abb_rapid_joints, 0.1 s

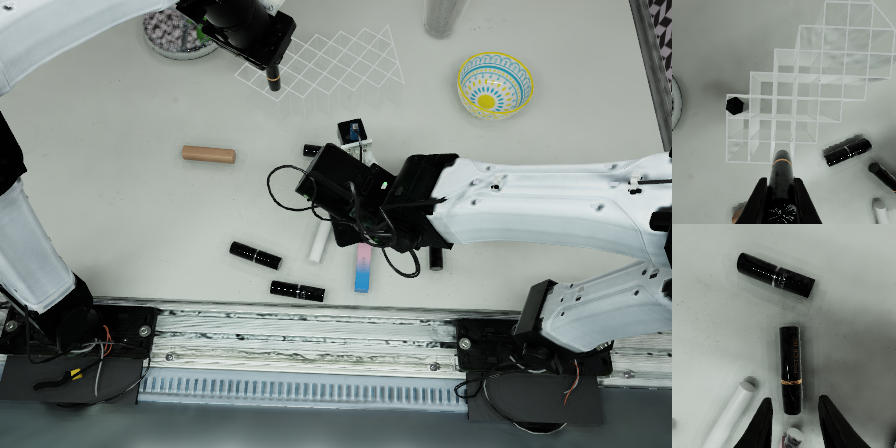R joints 65 81 42 -29 21 43, 177 -67 48, 47 14 -87, 31 -95 1, 35. L joints -36 104 91 -55 -2 -5, 355 61 146, 32 -19 -93, -50 -86 0, 19. Camera -118 -41 699, 38 1 -92, 4 -100 1
T_ROB_R: MoveAbsJ [65.2,81.5,41.5,-29.3,20.7,43.1], vmax, fine, tool0;
T_ROB_R: g_MoveTo 35.0;
T_ROB_L: MoveAbsJ [-35.5,104.3,91.2,-54.8,-2.1,-5.2], vmax, fine, tool0;
T_ROB_L: g_MoveTo 19.2;

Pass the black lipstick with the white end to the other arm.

T_ROB_R: MoveAbsJ [64.8,83.5,39.4,-23.8,20.8,42.1], vmax, fine, tool0;
T_ROB_R: g_MoveTo 35.5;
T_ROB_L: MoveAbsJ [-35.5,104.2,89.5,-53.2,-2.0,-5.3], vmax, fine, tool0;
T_ROB_L: g_MoveTo 6.2;
